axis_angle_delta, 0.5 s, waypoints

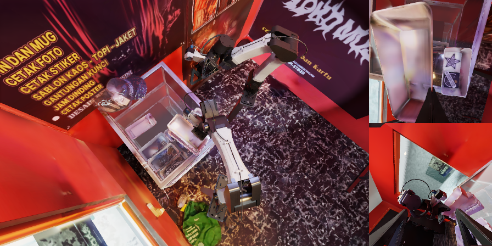R 281 -116 283, 18 98 10, 50 0 -87, 91. L 217 56 141, 33 -6 -94, -33 -94 -6, 2. Camera 196 300 1022, 9 -27 -96, -94 -33 0

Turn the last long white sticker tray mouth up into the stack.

right position: 0.1 0.0 0.0; rotation: 0.14 -0.01 -0.99 0.3; gripper: 9.2
left position: 0.2 0.6 -0.8; rotation: 0.80 -0.17 0.57 2.8; gripper: 0.0
